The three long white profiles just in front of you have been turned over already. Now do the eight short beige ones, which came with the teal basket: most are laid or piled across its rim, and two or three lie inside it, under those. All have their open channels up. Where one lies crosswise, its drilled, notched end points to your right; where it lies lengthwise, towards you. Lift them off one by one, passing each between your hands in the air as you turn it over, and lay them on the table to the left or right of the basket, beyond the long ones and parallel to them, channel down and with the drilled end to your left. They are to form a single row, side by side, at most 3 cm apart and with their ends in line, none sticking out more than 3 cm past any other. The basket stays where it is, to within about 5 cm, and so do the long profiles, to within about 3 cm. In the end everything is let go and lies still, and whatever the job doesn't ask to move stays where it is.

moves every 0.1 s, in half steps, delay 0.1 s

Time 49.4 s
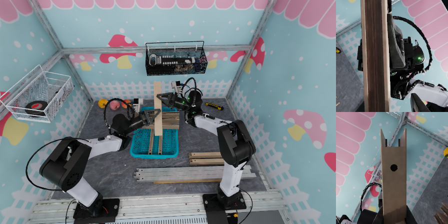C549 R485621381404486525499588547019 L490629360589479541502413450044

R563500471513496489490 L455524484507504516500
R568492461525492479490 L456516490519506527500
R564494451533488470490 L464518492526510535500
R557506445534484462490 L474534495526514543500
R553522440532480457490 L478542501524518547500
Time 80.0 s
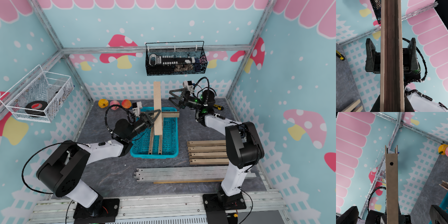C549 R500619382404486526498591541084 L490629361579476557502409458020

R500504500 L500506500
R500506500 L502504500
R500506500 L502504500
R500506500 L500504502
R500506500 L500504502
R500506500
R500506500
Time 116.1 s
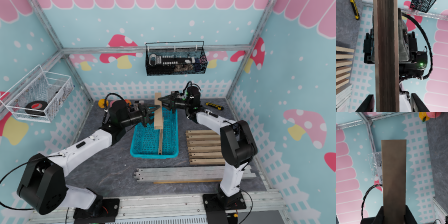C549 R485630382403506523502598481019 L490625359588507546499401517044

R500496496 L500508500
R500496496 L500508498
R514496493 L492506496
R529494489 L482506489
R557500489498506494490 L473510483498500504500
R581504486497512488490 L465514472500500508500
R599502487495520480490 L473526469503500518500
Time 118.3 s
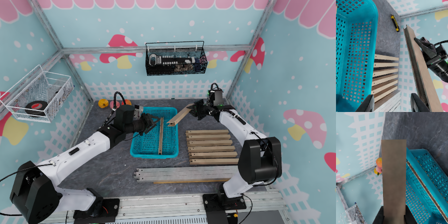C549 R532649384441560554528578444019 L487642353572545552550414505044

R595528490474536467490 L493570486498496552500
R593536488472536467490 L489572485495496554500
R591546488468534466490 L487572483493496554500
R591558488464536466490 L487568483493498554500
R589566488460536466490 L487566483493498554500
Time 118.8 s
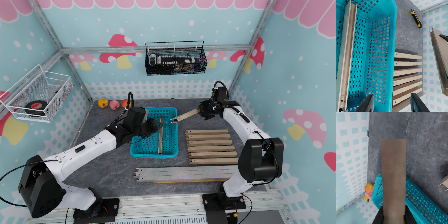C549 R547654385466576555529564429019 L488651351558563552572431505044

R587568484460536466490 L485568483493498556500
R587564482460536466490 L483566481493500556500
R585562480460536466490 L481566481491500556500
R585560480458536464490 L477564479491502556500
R583560478458536464490 L477562479491502556500
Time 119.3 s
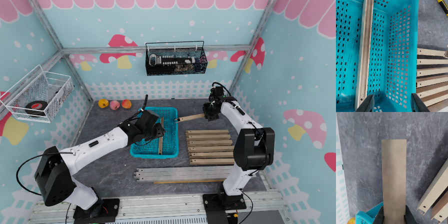C549 R560666386492591541525542413019 L490660349539578549588454504044

R581562474456536464490 L475562477491504558500
R578560468456534464490 L475558477491504556500
R564544465465528472490 L473544481492502544500
R556536465467524472490 L471540481492502540500
R552528464469522475490 L471534481492502538500
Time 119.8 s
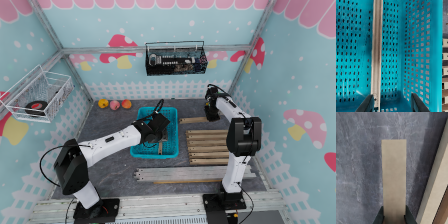C549 R569676386514596524517521404019 L490668348521586546597476501044

R549526470471520477490 L477532483492502536500
R546528466471518479490 L479532481492504534500
R536520462475514483490 L475526481495502528500
R534514464477514485490 L473522483495500526500
R532512465479512485490 L475520483495500524500
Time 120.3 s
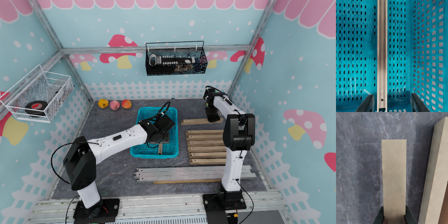C549 R574680387524596514511512401019 L490671347512589544599487499044

R532514467479512485490 L479522485495500524500
R532518465477512485490 L479524483495502524500
R532518465477512485490 L479522483495502524500
R530514465479510487490 L479518485495502522500
R528508465480510489490 L479514487495500518500
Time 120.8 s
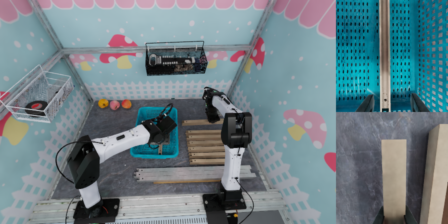C549 R576683387530595509508507401019 L490673346507590543600493497044

R524502465482508491490 L479514487495500516500
R522500467484506491490 L479512485495498516500
R522500465484506491490 L479512485495498516500
R522502465484506493490 L483512487495498514500
R517502469484506493490 L486508491498498508500
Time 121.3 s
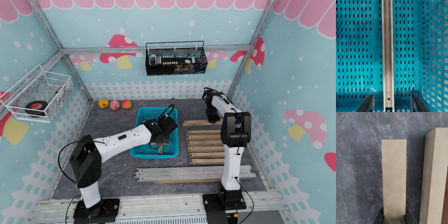C549 R577683386532595506506504400019 L489674345503591541600499497044

R513502475488504495490 L490504496
R505502484492502498490 L496500500
R500500490
R498500496
hold
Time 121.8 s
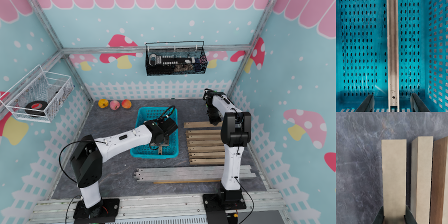C549 R579683383534594500504499400019 L487674345500591541600501497044

hold
hold
R498516504502498502490 L503514516500502498506
R498532508504498504490 L506530534502502496506
R498548506504498506490 L510550553
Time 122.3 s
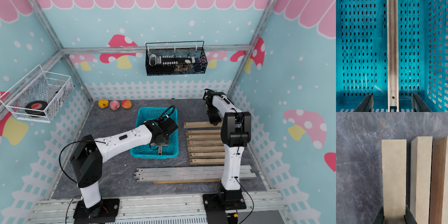C549 R579684383534594501504499400019 L488675346501591542600500498049

R498556506502498508490 L507568566
R496550508502498508490 L503564558
R494544508502498506490 L508562550
R494540502500498506490 L512556545500506496500
R492530500500498506490 L510558539500506496500
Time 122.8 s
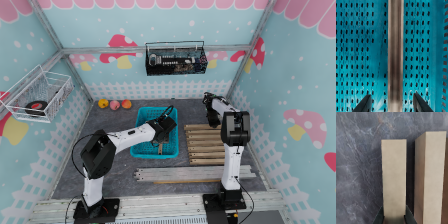C549 R580692382533594500503499400019 L487686356499591542600501499049

R492522502500498506490 L507562530498504498500
R492516502500498506490 L505542520
R494516500 L506526510498504498500
R494514500 L504514504496504498500
R494516500 L504512502496504498500
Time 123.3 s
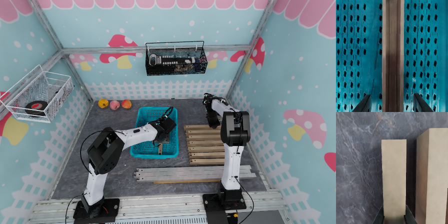C549 R579693383533594501503499400019 L488693359499590543600501499049

R494514500 L502512502496504498500
R496510498 L502512502496504498500
R500506498498498500514 L502510502496504498463
R500504498498498500513 L500508500498502498463
R500504498500498500511 L502504500498502500480
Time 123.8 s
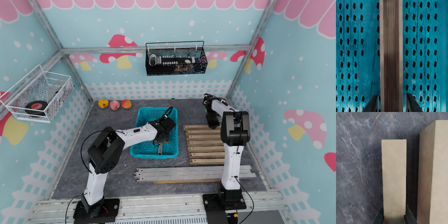C549 R579694383531595501504499400031 L488694360501591541600500498020

L500502498500502500494
L500502498500502500493
R500494502 L500502498500502500493
R500494504 L500502498500500500481
R500494502
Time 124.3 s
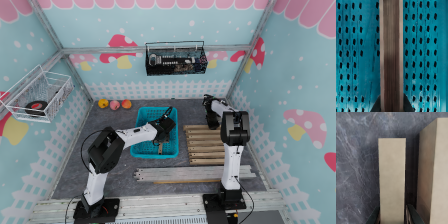C549 R579695382531595500504499400031 L488694360501591541600500497020

R500494502
R500494502
R500494502
R500474502 L500478498
R500452502 L500454498
R500420502 L500414498
R498394502 L500374500
R486398497510496506500 L502352504
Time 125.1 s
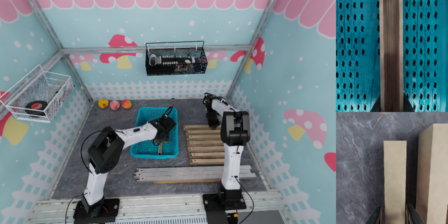C549 R579689384531595501505499400031 L488690359499592538600502496020

R474412491513492513500 L500344504506498496490
R467430486515490517500 L494354498506498496490
R452444490521484521500 L488362493504496496490
R442456493525482525500 L486364491504496496490
R446462501525482523500 L486378491504496496490
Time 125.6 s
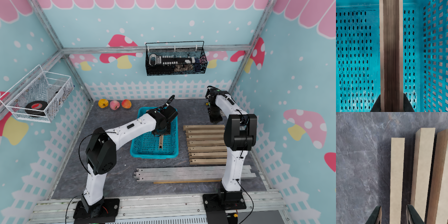C549 R575678381522597510508509401031 L490670361502592539600500496020

R435452515533478528540 L486390493509492482490
R425446521541474530540 L484406491509488472490
R415442516542470534535 L484414491510484460490
R411436518546468536515 L492412500514482449490
R409432524548468538508 L502412504517482441490
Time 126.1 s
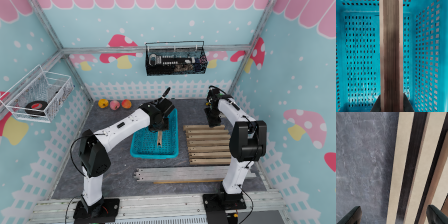C549 R564671380503596529518528406084 L487661359511591539599488500020

R407432524548466538500 L512412509519484437490
R405430526548464538500 L517410513519484435490
R403428523548462536500 L521406513519486433490
R403424523548462536500 L521404515519488431490
R403422521548460538500 L521400513519488429490
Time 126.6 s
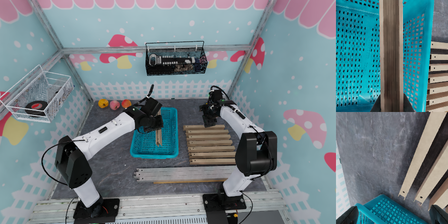C549 R550664381477585547525552418084 L486656358534583543591459507020

R403418519548460538500 L523396513517490429490
R403416518548458538500 L523392513517492429490
R399412515548456538500 L523390515517494429490
R397408513548456538500 L522390511515496429490
R399406511546456540500 L522386511515498429490
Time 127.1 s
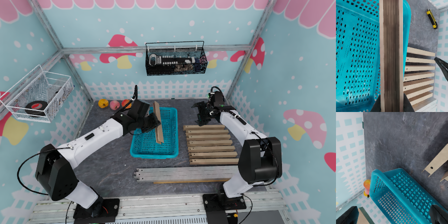C549 R536656383451567555526572436084 L486651358556568547572432512020

R400404507546454540500 L522382509513498427490
R402400503546454542500 L522378507513500427490
R400402501544454542500 L520376505511502426490
R400408497540454542500 L518374503511502426490
R404416498536454542500 L516372501509504428490
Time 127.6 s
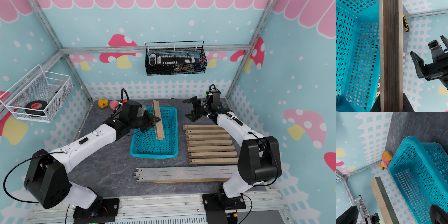C549 R520643384426542552521588458084 L488645359574546548544412517020

R426438499528464533500 L516382499513504443490
R436444497525466531500 L514382497512504449490
R442442495523470529500 L510386496512504453490
R442444493523470527500 L506392494512504455490
R446448491521472523500 L502398496512502459490
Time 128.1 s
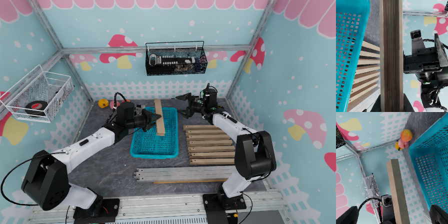C549 R510638384413525542512594469084 L489639360583529547521405521020

R454448492519476521500 L502404494512502465490
R460448494519480519500 L502406492513502469490
R464450496519482517500 L502408492513502471490
R466450496519482517500 L500412492513502473490
R468452497517482515500 L498414494513502475490
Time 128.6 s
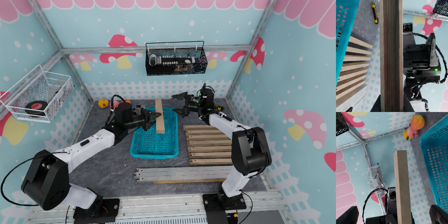C549 R504635384408516535507596473084 L490636360586521546510403524020

R468450495517484515500 L498416494513502475490
R472454495517486513500 L498420494515502479490
R478458495516488511500 L498426492515502481490
R482464495514490509500 L498430492515502485490
R486468497514492507500 L498432492515500487490
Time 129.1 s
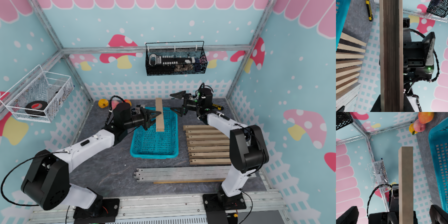C549 R502633384406511532503597475084 L490634360587516546505403525020

R486468497514492507500 L498432494515500487490
R486470497514492505500 L498438494515500489490
R488474495512492505500 L498450496512500491490
R492482496508494502500 L500468500508500494490
R496492498 L500484502
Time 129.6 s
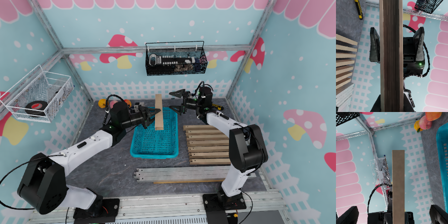C549 R500629383405507529502598481084 L490627359588508546499402519020

L500492504
L500496502
hold
hold
hold
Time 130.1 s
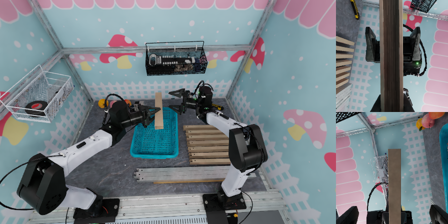C549 R500629383404507528502598481084 L490625359588507546499402518020

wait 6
R488502499
R474500497
R452500496
R438500497
R440502501
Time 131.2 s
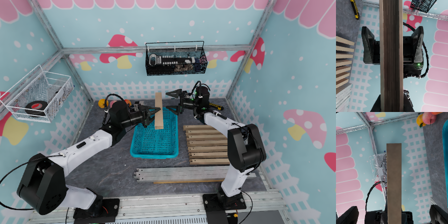C549 R493629381404507525503598482084 L490625359588507546499402518020

R446502505500506500500
R471500511498508500500
R491498514500510500500
R503498512498508500500
R506498510498506500500
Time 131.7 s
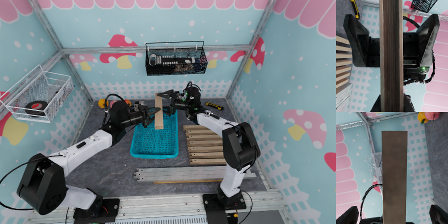C549 R486629381404508526503598482084 L490626359588508546499402518020

R506498508498506500460
R506498508500504500460
R506498506500504500460
R504498504500502502460
R502498502500502502464
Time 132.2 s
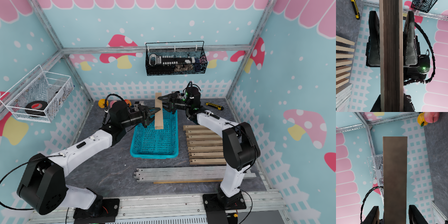C549 R486629382404508528503598481019 L490626359588508546499402518020

R502498500500500500482
R500498500500500500482
R500500500500500500482
L500500500500500502526
L502502500500500502526
L500502500500500500521
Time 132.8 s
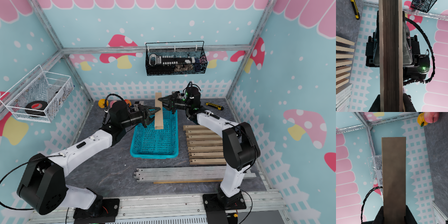C549 R486629382404508528503598481019 L490625359588507546499401517044

L500506500
L500508500
L500508500
R514498495 L486508495
R528496491 L472506493
R555502489498506494490 L447506485
R579508488497512488490 L431506477
R593506488495518482490 L429508471496504502500
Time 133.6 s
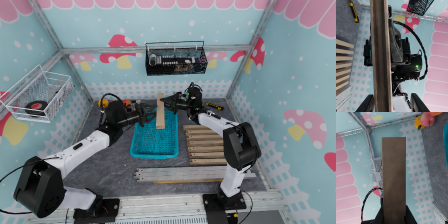C549 R492632383406512531505597477019 L483624359587506549498401516044

R595506490495524476490 L433508469496506502500
R570508491495520478490 L455514470494508502500
R570524491489522475490 L455522470492508504500
R576536496485524471490 L451524470492508504500
R566532495487522475490 L457524474492508502500
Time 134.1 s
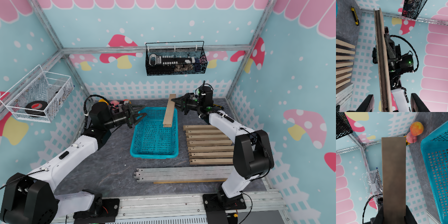C549 R507634384414526544514595471019 L470622356587505550498401515044

R574528495487524473490 L461520474492508502500
R576524496487526473490 L467522474492510502500
R562514493491520478490 L475522479492508502500
R570512497489524475490 L481522479492508502500
R574510499487526473490 L489522481492508502500
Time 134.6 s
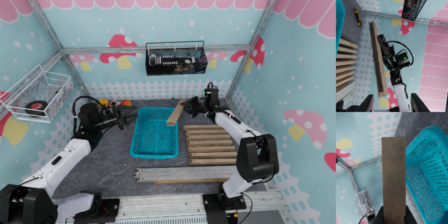C549 R520643385427544552522587457019 L463621353587506549498401515044

R560498499493520480490 L493522484492506502500
R568502499491522478490 L497522488494504502500
R572510497487524473490 L500522490494504500500
R556502497491518480490 L500522492494504500500
R562510499487522477490 L500520492494504500500
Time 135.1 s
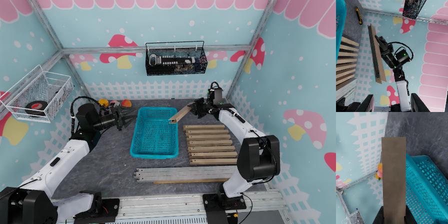C549 R532648387443559557526579444019 L462622352588506548498401516044

R568522499481524475490 L500516494494502500500
R578534502475530471490 L500512496
R586546506472532467490 L498508496
R586560504468532466490 L498504498
R584566500464532466490
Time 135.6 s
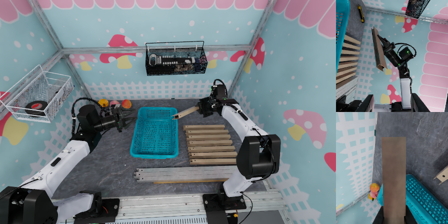C549 R545653389464574557528567431019 L462624352588507547499402518044

R582564496464532466490
R582560496462532466490
R580558494462534466490
R580560492460534466490
R579562486460534466490
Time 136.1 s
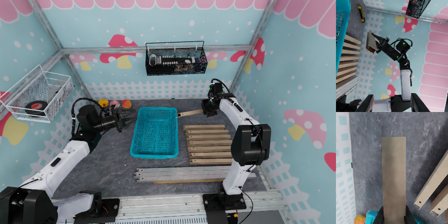C549 R558663393490589545525546415019 L461624352588507547499402518044

R577564484458532466490
R575564481458532464490
R573560479458530464490
R557544473465524472490
R552536468467520474490
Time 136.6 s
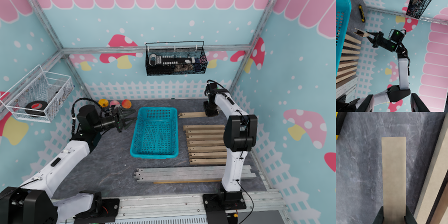C549 R568675395513596526517524404019 L461624352588507547498402519044

R548530468469518477490
R545528474471518477490
R541530472471516479490
R534522466475512483490
R532516465477510485490
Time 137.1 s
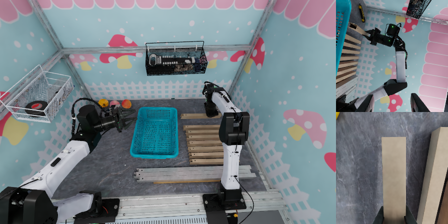C549 R573680396524596515511513401019 L461624352588507547498402519044

R530514467479510487490
R529514473481510485490
R529520471479510485490
R529522469477510485490
R527516469479508487490
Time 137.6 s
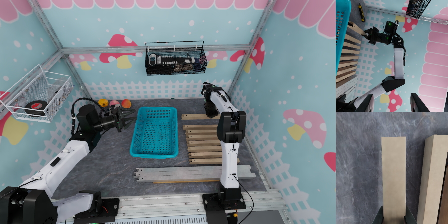C549 R575682396529595509508507401019 L461624352588507547498402519044

R523510469480508489490
R522506467482506491490
R519502469484504491490
R517504469486504491490
R517504469486504493490
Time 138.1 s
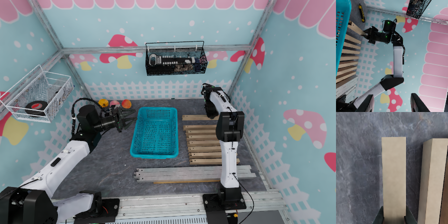C549 R576683396531595506506505400019 L461624352588507547498402519044

R513504473486504493490
R509506478488502495490
R505506486492500498490
R500502494
hold
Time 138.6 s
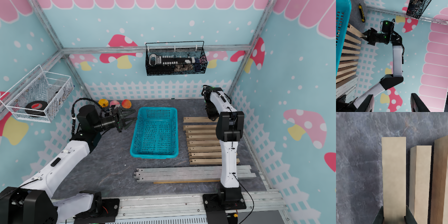C549 R578684392534594500504498400019 L461624352588507547498402519044

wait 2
R500514506504500500490
R500532510504500498490
R500550508
R500558510506500496490
R498552508504500498490
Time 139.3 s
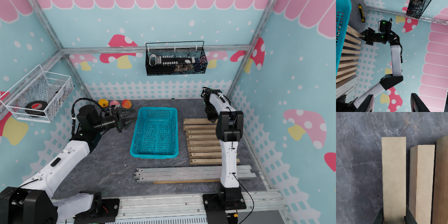C549 R579690391535594498504497400019 L461624352588507547498402519044

R496538510
R495520514506500500490
R496516510
R496512508
R496512506
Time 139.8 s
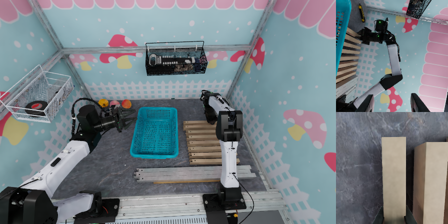C549 R579693392535594500504498400019 L461624352588507547498402519044

R496512504502500500514
R496512504502500500513
R496510502500500500511
R496508500
R498506500
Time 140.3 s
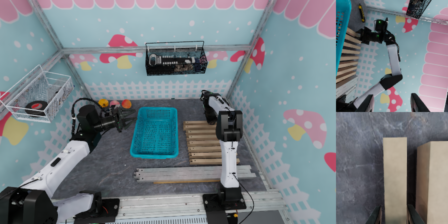C549 R579694392535594501504499400031 L461624352588507547498402519044

R498506500
hold
hold
R500480500504500500500
R500462500506500500500
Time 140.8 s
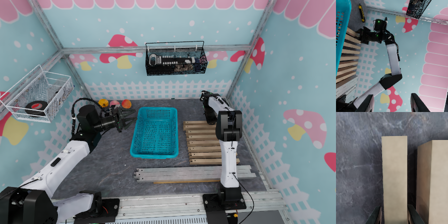C549 R579695392535594500504498400031 L461624352588507547498402519044

R500432500510500500500
R500402502516500501500
R500372502520500501500
R500350506526498501500
R500354506526498501529
R498372500522498501529
R498410496514500501516
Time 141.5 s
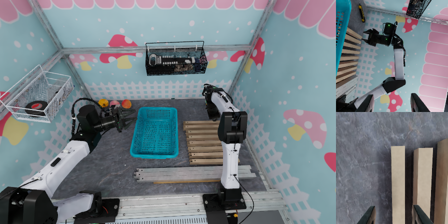C549 R579678393535593510504509400059 L461624351588507547498402519044

R500438494508500500500
R500454494506500500500
R500458496506498500500
R498458500508498500500
R500458500508498500500
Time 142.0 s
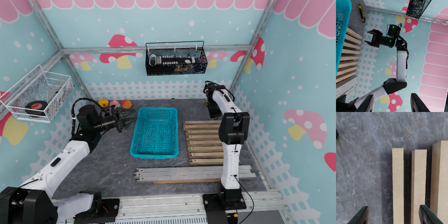C549 R579675393535593510504509400060 L461624352588507547498402519044

R500460502508500500500
R500466502508500500500
R500480500
R500496498
R500508498
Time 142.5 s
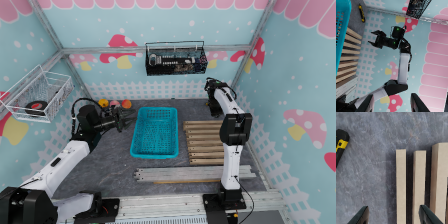C549 R579668393534593515504514401060 L461624352588507547498402519044

R500512498
R500512498
R500512498
R500512498
R500512498
R500510500
R500508502
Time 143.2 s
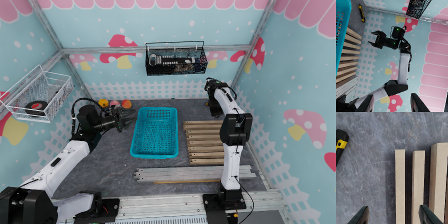C549 R579669393534593514504513401060 L461624352588507547498402519044

R500506502
R500506502
R500506502
R500504502
R500504502
R500504502
R500504502
R500504502
R500504502
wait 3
